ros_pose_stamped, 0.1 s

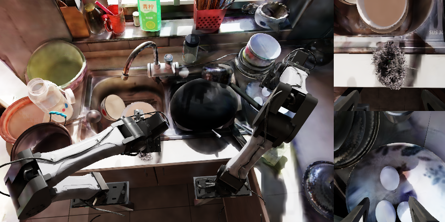R 377 -492 81, 36 -18 -92, -63 -77 -9, 60. L 153 63 99, 25 1 -97, 2 -100 0, 92. Camera -109 -16 859, 46 -3 -89, -6 -100 0
right_pose: {position: {x: 0.3769, y: -0.4923, z: 0.0811}, orientation: {x: 0.919, y: -0.335, z: 0.204, w: 0.023}}
right_gripper: {position: 0.0598}
left_pose: {position: {x: 0.1532, y: 0.0631, z: 0.0987}, orientation: {x: -0.992, y: -0.008, z: -0.126, w: 0.003}}
left_gripper: {position: 0.0920}

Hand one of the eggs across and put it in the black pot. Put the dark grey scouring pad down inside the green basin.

right_pose: {position: {x: 0.3869, y: -0.4875, z: 0.0543}, orientation: {x: 0.927, y: -0.316, z: 0.203, w: -0.004}}
right_gripper: {position: 0.0590}
left_pose: {position: {x: 0.1536, y: 0.0647, z: 0.0633}, orientation: {x: -0.994, y: 0.000, z: -0.110, w: 0.006}}
